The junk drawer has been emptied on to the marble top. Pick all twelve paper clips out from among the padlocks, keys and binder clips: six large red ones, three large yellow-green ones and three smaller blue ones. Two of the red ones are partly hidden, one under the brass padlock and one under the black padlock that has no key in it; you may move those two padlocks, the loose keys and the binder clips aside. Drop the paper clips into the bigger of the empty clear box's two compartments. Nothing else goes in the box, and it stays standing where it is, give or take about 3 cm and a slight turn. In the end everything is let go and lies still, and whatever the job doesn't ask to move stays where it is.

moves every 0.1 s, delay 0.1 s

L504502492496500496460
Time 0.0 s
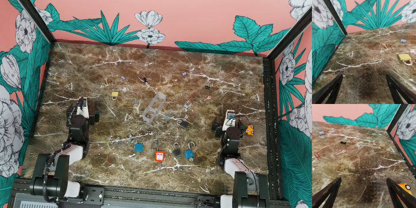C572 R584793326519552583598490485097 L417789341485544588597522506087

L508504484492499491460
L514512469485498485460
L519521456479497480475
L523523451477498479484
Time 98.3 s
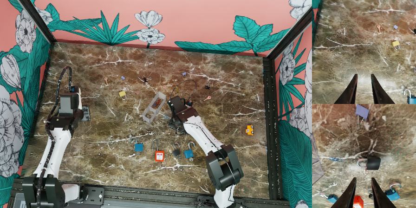C572 R527799317496600507591506459031 L421778331500588548600495508029

R499499502
R499499501
R499499501
R499499501
R499499501
R499499501
R499499501
R499504501499504500500
R500510500497508500500
R501515498495507499500
R501519497494505498500
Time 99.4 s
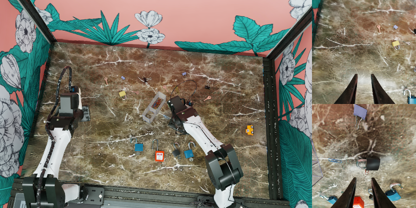C572 R528801316497600505589505456031 L421778331500588548600495508029

R501517497495503498500
R501513498496503498500
R500510499497502499500
R500509499497502499500
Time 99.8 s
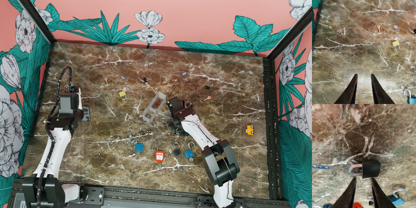C572 R528806315500600500589500454031 L421778331500588548600495508029

R500507500
R500506500
R500506500
R500506500
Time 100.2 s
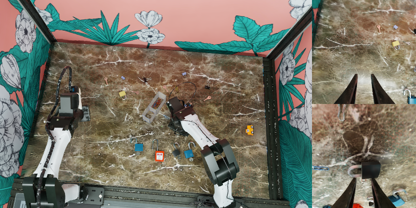C572 R528806315500600500589500454031 L421778331500588548600495508029

R500506500
R500506500
R500506500
R500506500
R500506500
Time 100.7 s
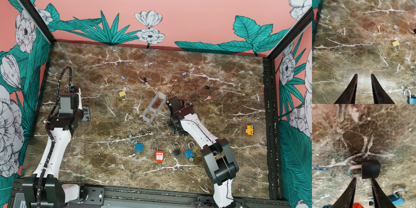C572 R528806315500600499588499453031 L421778331500588548600495508029

R500506500
R500506500
R500506500
R500506500
R500506500500500500476
R500506500500500500476
R501505498499500499488
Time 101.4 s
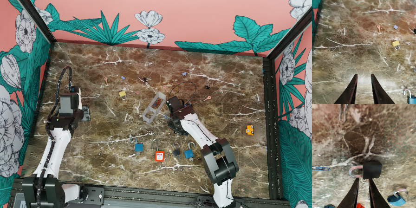C572 R528806316500600500588500453009 L421778331500588548600495508029

R502503498
R502503498
R502503497
R498498495500499500500
R495492493501498500500
R492488486502496500500
R492484480502495500500
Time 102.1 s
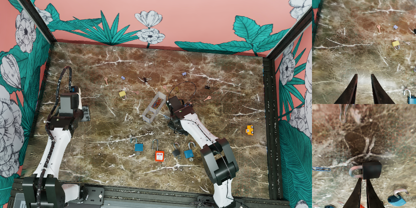C572 R528806315500600500588500453009 L421778331500588548600495508029

R489472477505495499500
R488459480508496499500
R481430502518499503500
R475407521526501506500
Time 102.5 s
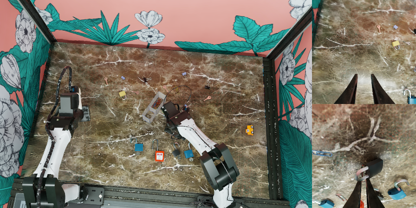C572 R522797311500600508590503458009 L421778331500588548600495508029

R469405540528505507500
R466411551527507507500
R467434555522508506500
R469456556516509503500
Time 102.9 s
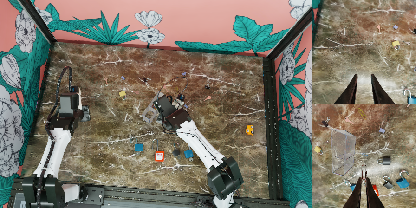C572 R511772326492594534587523457009 L421778331500588548600495508029

R469478554512508502500
R469484550511506503500
R482504527504504500500
R493522508498502496500
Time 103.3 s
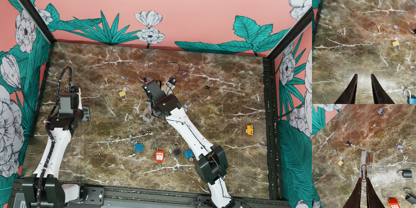C572 R501773344493591542583528452009 L421778331500588548600495508029

R500520496496501495500
R500508495498500497500
R499495497
R498488498503499500500
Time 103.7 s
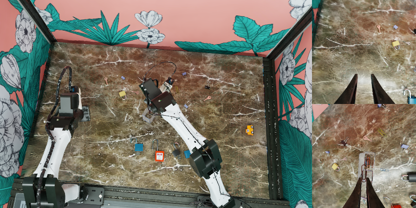C572 R502780343497593537584522450009 L421778331500588548600495508029

R498488498503499500500
R498488498503499500500
R498488498503499501500
R499488499
R500488500
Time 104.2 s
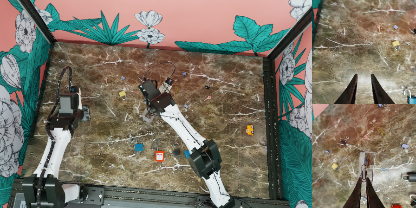C572 R502780343498593537584521451009 L421778331500588548600495508029

R500487502503500501500
R500488502503500501500
R499493501
R499497501
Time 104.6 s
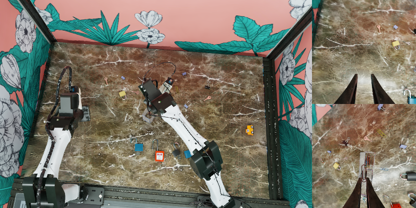C572 R502777343497592539584523451009 L421778331500588548600495508029

hold
hold
hold
R499500501500500501524
R499500501500500501524
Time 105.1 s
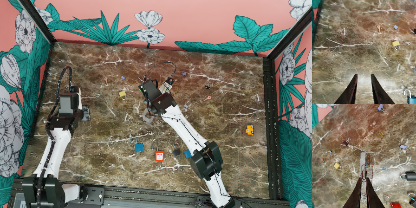C572 R502777343497592539584523451018 L421778331500588548600495508029

R499500501500500501514
hold
hold
hold
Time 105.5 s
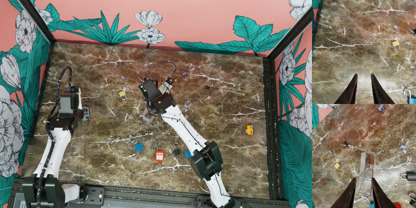C572 R502777343497592540584524451032 L421778331500588548600495508029

R500479506505490500500
R500457512510479500500
R510456531514467496500
R521460549516459492500
R536489559513459487500
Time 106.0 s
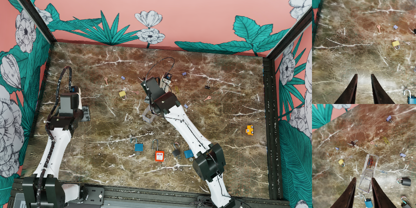C572 R506765352488586549595525480032 L421778331500588548600495508029

R542517558508459482500
R537552549501462480500
R531575543496464479500
R522579531493470483500
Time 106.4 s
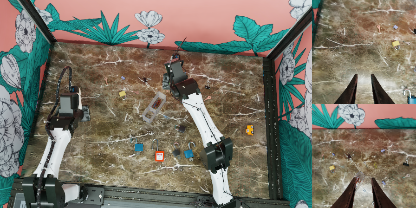C572 R520772367488587549599510508032 L421778331500588548600495508029

R516570524494475488500
R511561505491482492500
R509557490487488493500
R505543488489493496500
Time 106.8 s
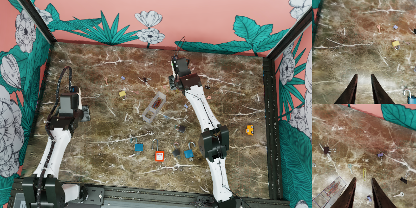C572 R526790371490591540596499526032 L421778331500588548600495508029

R503536489490495498500
R502530490491497499500
R502528491492498499500
R502528491492499499500
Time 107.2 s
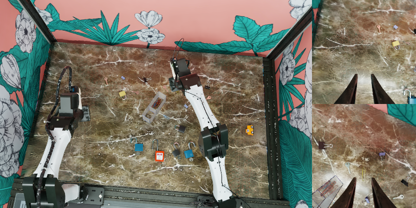C572 R526792370490592538596498529032 L421778331500588548600495508029

R502527492492499500500
R502524493493499500500
R502515495496500500500
R501503498
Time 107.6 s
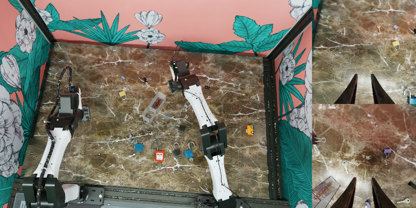C572 R527799368491595531596499529032 L421778331500588548600495508029

R499497500
R499496501
R499495501
R499495501
R499495502
